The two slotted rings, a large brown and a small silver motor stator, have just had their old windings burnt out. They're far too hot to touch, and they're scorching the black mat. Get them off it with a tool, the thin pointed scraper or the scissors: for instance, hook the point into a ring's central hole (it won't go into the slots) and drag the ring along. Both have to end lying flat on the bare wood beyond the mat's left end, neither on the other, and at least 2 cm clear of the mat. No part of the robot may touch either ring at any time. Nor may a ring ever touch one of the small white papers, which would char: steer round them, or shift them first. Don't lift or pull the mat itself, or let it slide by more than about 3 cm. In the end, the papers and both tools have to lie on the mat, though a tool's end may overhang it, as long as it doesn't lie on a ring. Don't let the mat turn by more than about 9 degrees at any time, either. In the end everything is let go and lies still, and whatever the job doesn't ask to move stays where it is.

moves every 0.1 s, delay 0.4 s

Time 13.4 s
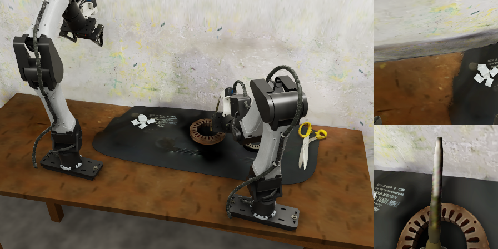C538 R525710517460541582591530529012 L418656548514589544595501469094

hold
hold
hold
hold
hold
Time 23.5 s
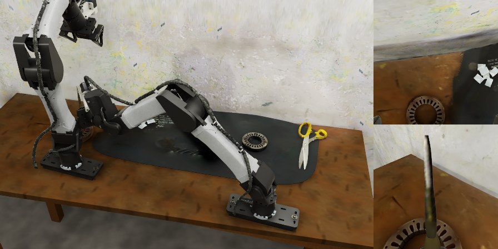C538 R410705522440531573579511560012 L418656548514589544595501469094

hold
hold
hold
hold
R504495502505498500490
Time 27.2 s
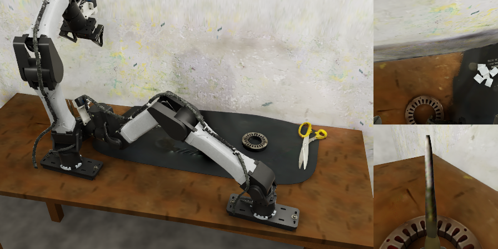C538 R402716522426521564566502575012 L418656548514589544595501469094

R504511503
R502509501
R500508499
R500508498
R500507499
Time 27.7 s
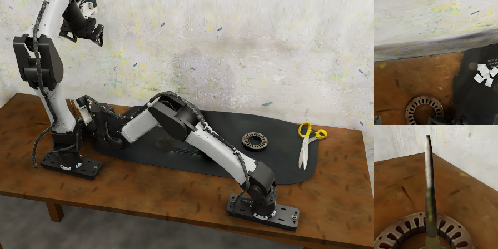C538 R404718524427522565567501574012 L418656548514589544595501469094

R500507499
R499506499
R499506499
R499504499
hold
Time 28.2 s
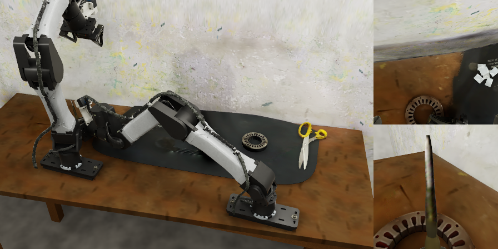C538 R404718524427522565567501575012 L418656548514589544595501469094

hold
hold
R499491499
R498482499499500499490
R502471501498502499490
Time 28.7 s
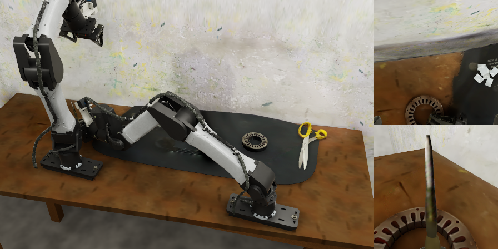C538 R404720524427523565567500575012 L418656548514589544595501469094

R505459503497504499490
R520450505498509501490
R532441506500514505490
R541448504500516506490
R543456505501517506490
R530479503501511505490
R516499501501505503490
R505506501502501504490
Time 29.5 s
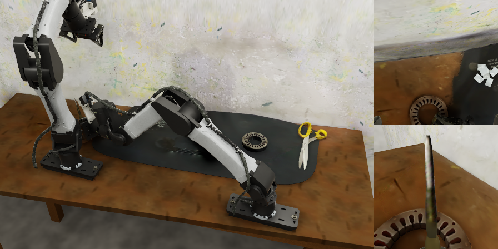C538 R411715523434529569572500569012 L418656548514589544595501469094

R500507502502500504490
R499515502501500503490
R500521502
R499523500
R498528499498498497490
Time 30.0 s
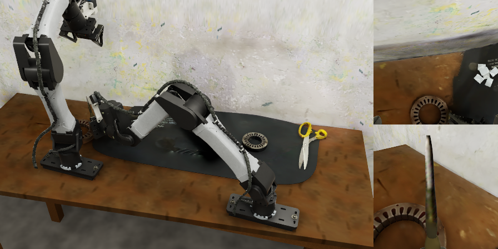C538 R418715523438527574577500564012 L418656548514589544595501469094

R496529497497496493490
R494531496495495490490
R489530494495493490490
R484529493496491491490
R477527489496489493490
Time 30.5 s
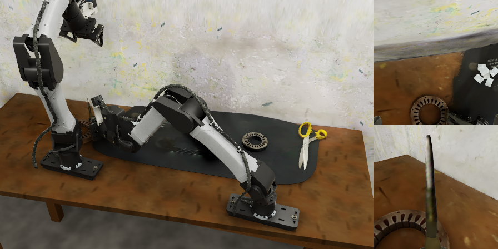C538 R417716523436518575577503564012 L418656548514589544595501469094

R472525485497487494490
R469524484497485495490
R466521483498485496490
R468509488499487499490
R471507489499488498490
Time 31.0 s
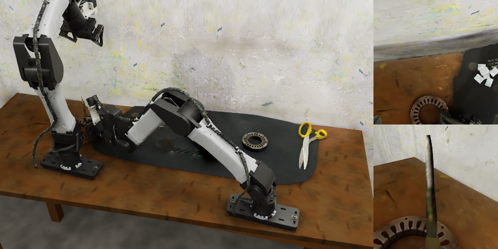C538 R410716524431517571572502569012 L418656548514589544595501469094

R483504495498494498490
R493501500498499498490
R506502504497503496490
R515502508497505494490
R514503507497505494490
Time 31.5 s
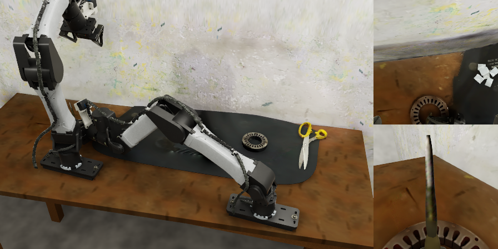C538 R401720523424516562564502577012 L418656548514589544595501469094

R512503504497504494490
R509503504497504494490
R508503504497503494490
R508503504497503494490
R508503504497503494490
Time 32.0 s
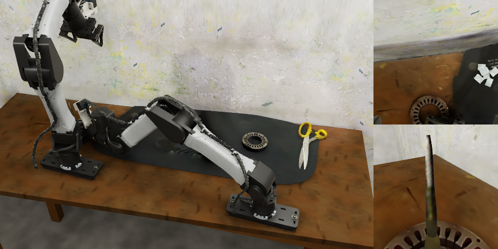C538 R402720523424517563564502577012 L418656548514589544595501469094

R507503504497503495490
R505503503498502496490
R504503503498501498490
R503503502
R502503502
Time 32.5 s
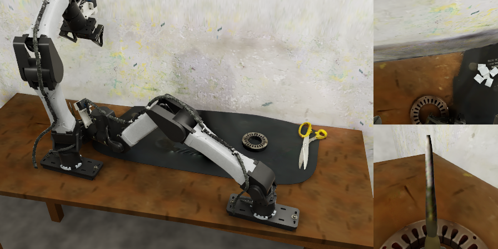C538 R403720523426520564566501575012 L418656548514589544595501469094

R501502501
R501502501
R501502501
R501502501
R501502501
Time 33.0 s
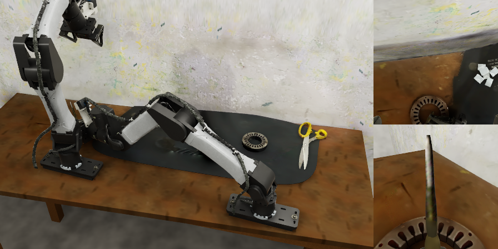C538 R403720523427522564566501575012 L418656548514589544595501469094

R501502501
R501502501
R501502501
R501502501
R501502501
hold
R500495500
R500487500500501498490
R499474500
R498461499
R498450498500502501490
R498440496501504505490
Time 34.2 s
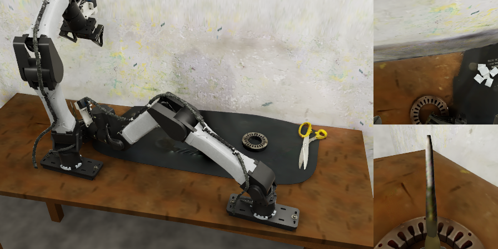C538 R404720524427523564566501575012 L418656548514589544595501469094

R507433495503512511490
R518431494505519516490
R527443492504524517490
R529451489504526517490
R523464486503524517490
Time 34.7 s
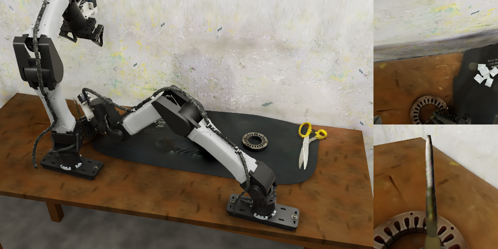C538 R409715526434533568572499570012 L418656548514589544595501469094

R519473487503521516490
R506481490505512515490
R495486494506503514490
R485487495507499515490
R481493495507497515490
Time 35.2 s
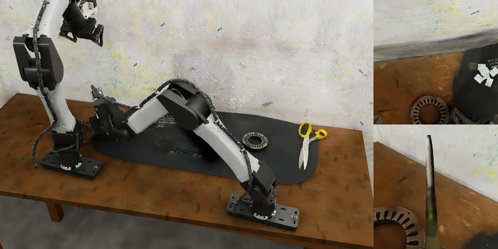C538 R425714524458534584590499544012 L418656548514589544595501469094

R480504494506497512490
R481513493504497510490
R482509492503497508490
R483505491503497507490
R483505491502496506490
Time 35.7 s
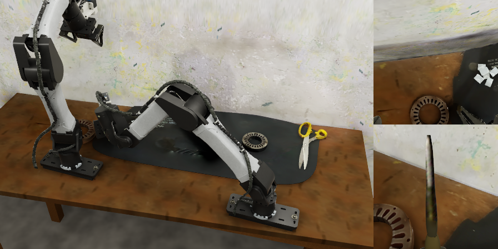C538 R427718524461530587592502540012 L418656548514589544595501469094

R483504490501496505490
R483505490501495505490
R483505490501495504490
R483505490501495504490
R483505490501495504490
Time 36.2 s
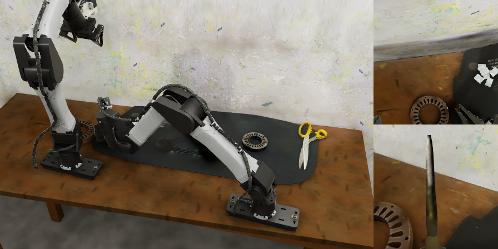C538 R427719525462527588592504539012 L418656548514589544595501469094

R486504493500496504490
R487504492500496502490
R488504492499495502490
R488504492499495502490
R489504492499495501490
R490504492499496500490
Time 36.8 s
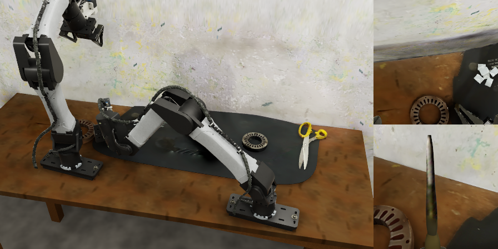C538 R427719525462525589592506538012 L418656548514589544595501469094

R491504493499496500490
R492504493499496500490
R493504493498496500490
R494504493498497500490
R494504493498497500490
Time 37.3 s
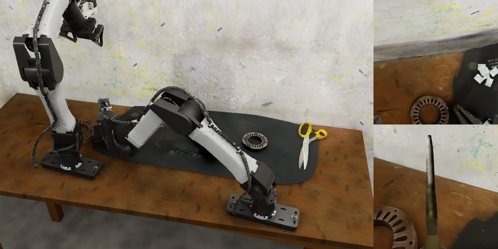C538 R425719525461523589592507539012 L418656548514589544595501469094

R494504494498497500490
R494504494499497500490
R495504494499497500490
R496504495
R496504495
R496504495
R497504495
R497504495
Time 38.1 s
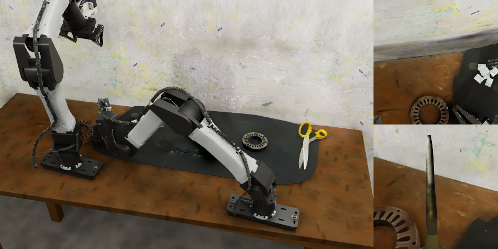C538 R425719525460523589592508539012 L418656548514589544595501469094

R497504495
R497503495
R497503495
R497504495
R497503495
R487506491501494500490
R477508486503491501490
R472509486504489501490
R500500500500500500490
R500500500500500500490
R506501500
R506501500
R496500496500496497490
R487498493502491496490
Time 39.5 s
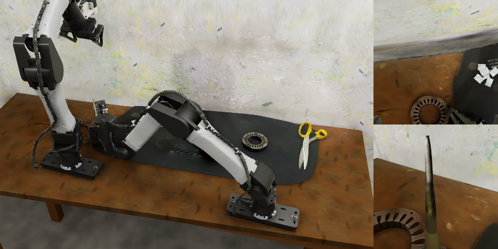C538 R421719524456519587590509543012 L418656548514589544595501469094

R478496491503488497490
R471494490504485500490
R467498491504484501490
R469501494504484500490
R474504500504486498490
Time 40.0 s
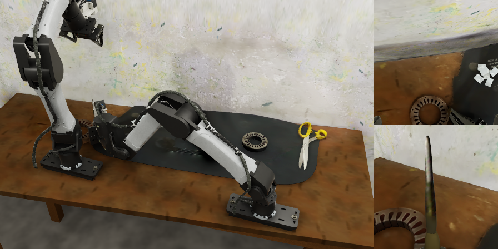C538 R419719523453520586588508547012 L418656548514589544595501469094

R479506504503488496490
R484507507503490495490
R489507511502493495490
R502503517501501495490
R514499523500508496490
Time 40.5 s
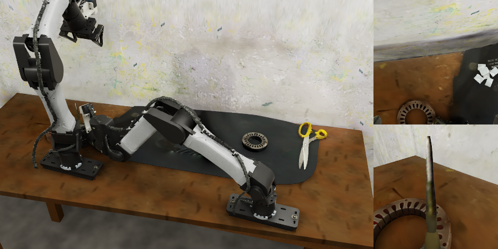C538 R405720519433515573574509567012 L418656548514589544595501469094

R526501528500513494490
R533503531500516492490
R533503531500516493490
R532503531500516493490
R531502531500516493490
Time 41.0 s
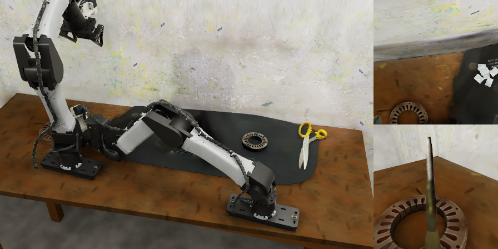C538 R399720517426514566567508574012 L418656548514589544595501469094

R530502531500515493490
R530502531500515493490
R530502531500515493490
R527502528501515493490
R524502527501514494490
R522502525502513496490
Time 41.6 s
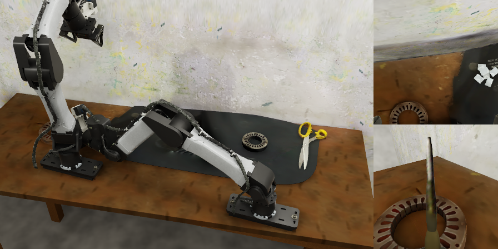C538 R400720517426514566567508574012 L418656548514589544595501469094

R520502523502512497490
R516501519502510498490
R511501513502508498490
R506501506501505499490
R504501504501504499490
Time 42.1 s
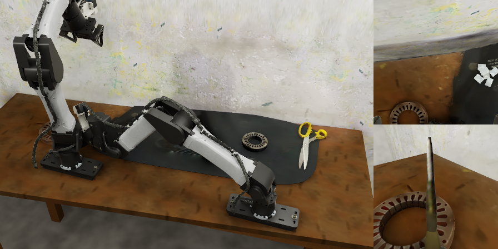C538 R404720521431518570572505569012 L418656548514589544595501469094

R503501503
R502501501
hold
hold
hold
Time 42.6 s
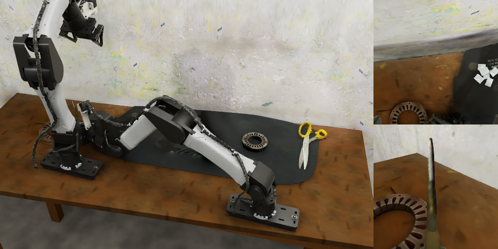C538 R406720523435518574575504566012 L418656548514589544595501469094

hold
hold
hold
R488506492501494499490
R478511485503489498490
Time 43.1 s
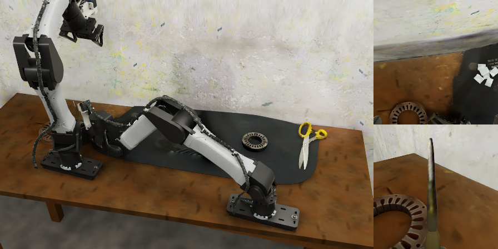C538 R406720523436518575576503564012 L418656548514589544595501469094

R471512487503485498490
R467514487501481499490
R462512482499477501490
R457510476499474502490
R456509473498474502490
R456509471498475501490
R461501471498478503490
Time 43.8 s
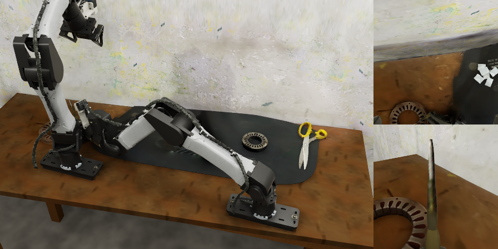C538 R402720526433517572573499568012 L418656548514589544595501469094

R465493472498481504490
R479492477498488504490
R491490483498494503490
R493480478499493503490
R494470472498491503490
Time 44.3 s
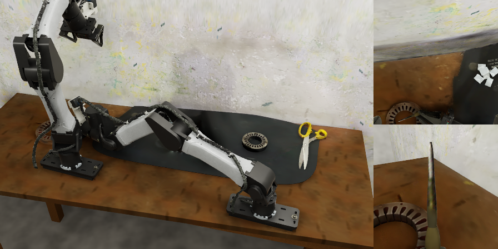C538 R396721529425517564565499576012 L418656548514589544595501469094

R505453469496492502490
R517439469494494502490
R536443469487500501490
R549446474483506501490
R558447479482510503490
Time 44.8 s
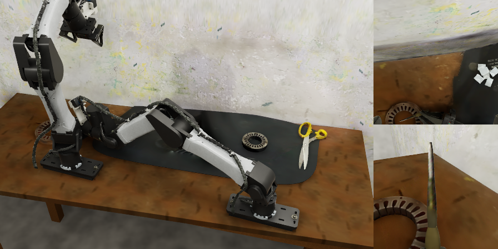C538 R400721527426524563565497576012 L418656548514589544595501469094

R562452483482512503490
R564461483481512502490
R562463482481512502490
R559461482482512503490
R558461482482513503490
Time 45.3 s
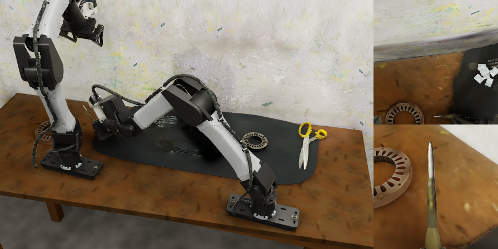C538 R429720518444555562574500567012 L418656548514589544595501469094

R557463482482513502490
R557467482482513502490
R557472481481512501490
R557475481481512501490
R556476483481512501490
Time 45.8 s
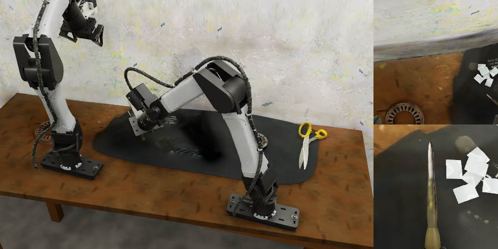C538 R466719513471580553588501548012 L418656548514589544595501469094

R555477483482512501490
R551479489485511503490
R548482494488510503490
R537491498496505507490
R527498502503500511490
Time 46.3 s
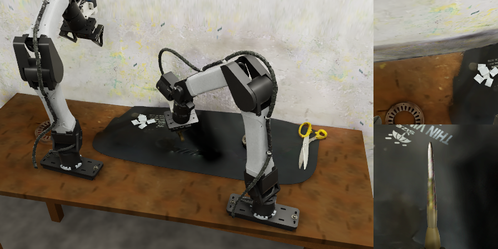C538 R501717507497595532596495526012 L418656548514589544595501469094

R511499502507498513490
R496493509510497514490
R480485520513496514490
R473481524514496514490
R470479526514497514490
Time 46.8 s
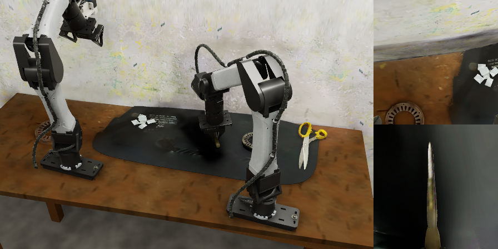C538 R529723498510599511599489512012 L418656548514589544595501469094

R471479525513497514490
R471479524513497514490
R472479524513497514490
R474481523512498512490
R480485519509498509490
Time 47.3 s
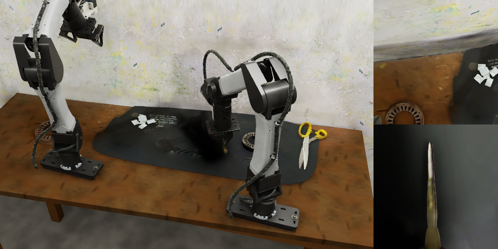C538 R531724497509599511599490513012 L418656548514589544595501469094

R485490515507499506490
R490493510505499503490
R495496505503500502490
R499498503
R500498502
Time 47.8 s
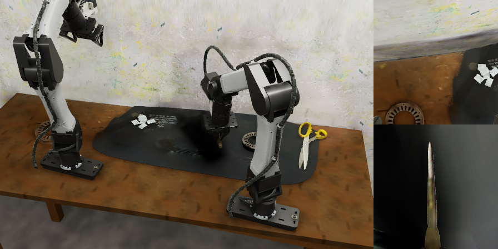C538 R525720502498598521599499514012 L418656548514589544595501469094

R501499501
hold
R502501499
R502501499
R502501499
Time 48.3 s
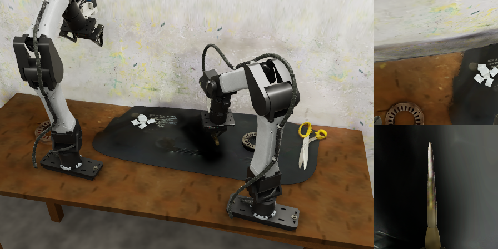C538 R524719504496597523599501515012 L418656548514589544595501469094

R502501498
R501501498
R501501498
R501501498
R501502498
R500504502501500500490
R499506505503500500490
R498514506505500500490
R499524505505500500490
R501529502504500499490
R500530501503500499490
R500526499
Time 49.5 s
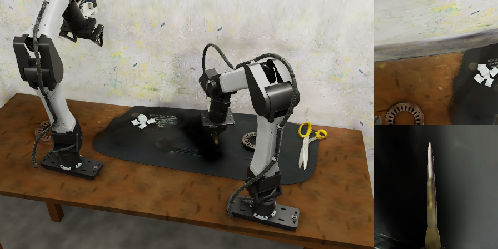C538 R524719505495597525599501514012 L418656548514589544595501469094

R501523496500500498490
R501516497
R501512499
R501511498499500497521
R502511497498500497521
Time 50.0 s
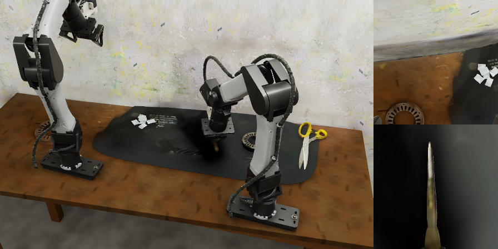C538 R524727504495596528599501514012 L418656548514589544595501469094

R502512496498499497517
R502511496498499497500
R502510496498499498500
R501506497
R503504491492499498500
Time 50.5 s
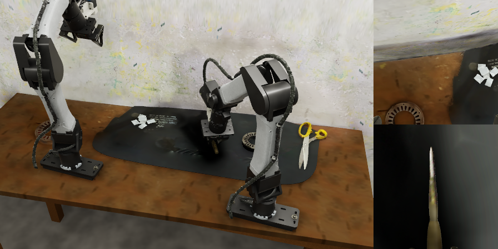C538 R524728504495595529599501514031 L418656548514589544595501469094

R505503484485499496500
R506499482474499495500
R506495479464499494500
R504494485463499495500
R503494491465500496500
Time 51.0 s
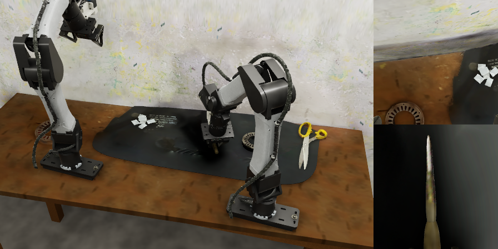C538 R524730503498597523599498514031 L418656548514589544595501469094

R502499493475500498500
R501505494483500500500
R502505490489500501500
R503506491491500501500
R503506491492500501500
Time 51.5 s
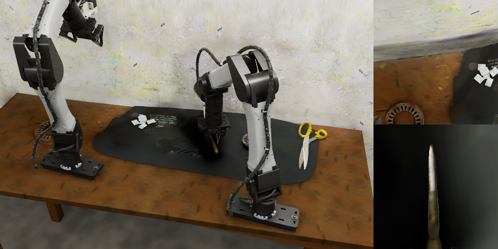C538 R523730507505600493599497515031 L418656548514589544595501469094

R502506491493500500500
R502506491493500500500
R503506491493500500500
R503506491493500500500
R503506491494500500500
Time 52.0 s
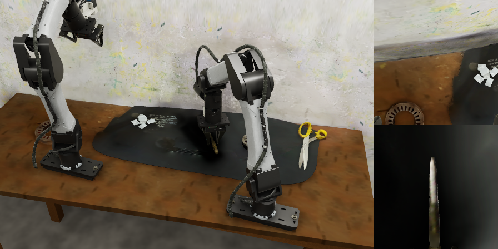C538 R523730507504599489599498515031 L418656548514589544595501469094

R502506491494500500500
R502506491495500500500
R503506491495500500500
R503506491495500500500
R502506491495500500500
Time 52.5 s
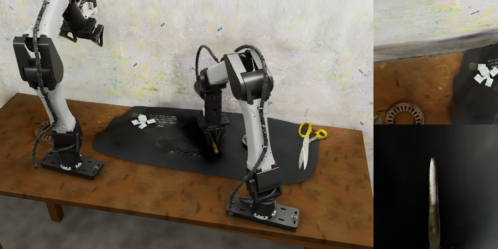C538 R523731507504599487599498515031 L418656548514589544595501469094

R502506491495500499500
R503506491495500499500
R503504491495500499500
R502503491495500499500
R502503491495500499468
R503503491495500499468
R503504491496500499487
R502503491496500500490
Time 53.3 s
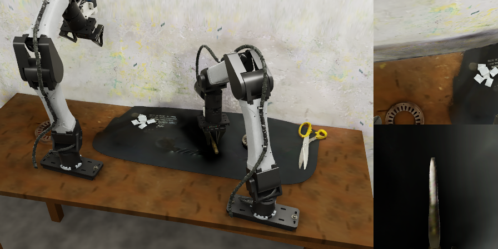C538 R523731507503599487599499515031 L418656548514589544595501469094

R502503491496500500490
R502503492496500500490
R503494492499500500490
R503485492502500500490
R508465495510500501490
R512445499519501502490
R515437510530506504490
R517436525541510506490
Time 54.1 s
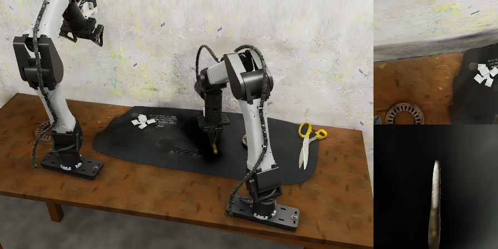C538 R523730507503599487599499515012 L418656548514589544595501469094

R522449526543514506490
R524458526543517505490
R527462526543518506490
R529460529545518506490
R532458529547518507490
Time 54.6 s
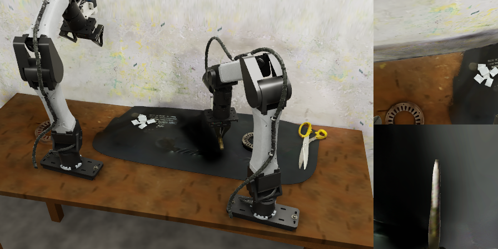C538 R531717500500600509600499509012 L418656548514589544595501469094

R533456529547518506490
R533453528548519506490
R534450528549519506490
R533450526549519506490
R533449524549519506490
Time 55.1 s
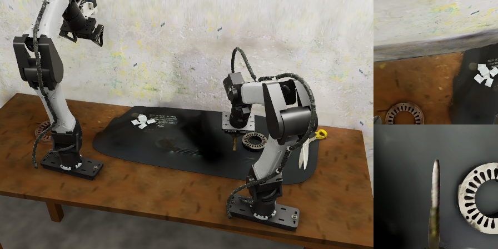C538 R544714498501590544599504490012 L418656548514589544595501469094

R528452522545516505490
R524455519540513505490
R521463517531510503490
R519470514522507502490
R512468515519504501490
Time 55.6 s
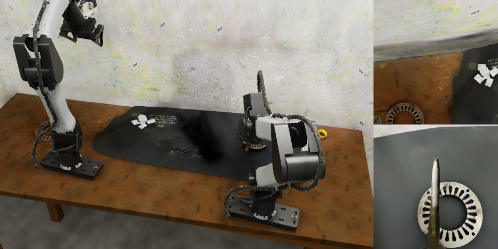C538 R556714497510567574595515474012 L418656548514589544595501469094

R506464517518502501490
R501463517517500500490
R501463517517501500490
R502464516516501499490
R502464515516501499490
